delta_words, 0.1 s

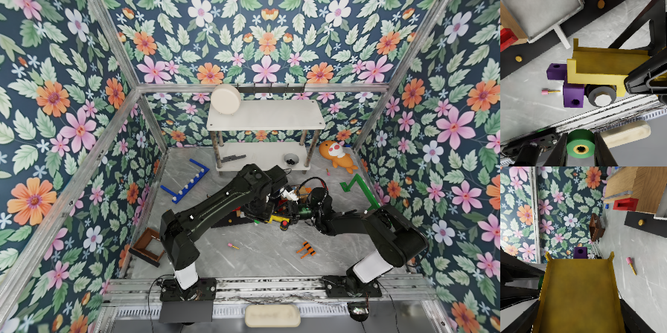R 96 741 353, -99 10 -8, 9 99 14, 68. L 30 689 316, 5 100 -1, 93 -5 -37, 25. Camera 908, 0 78 63, 100 0 0

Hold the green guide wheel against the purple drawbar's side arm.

R left 7 up 8 near 20 tipnear 3 ccw 1 tipleft 4 close 16 L tipaway 0 close 16
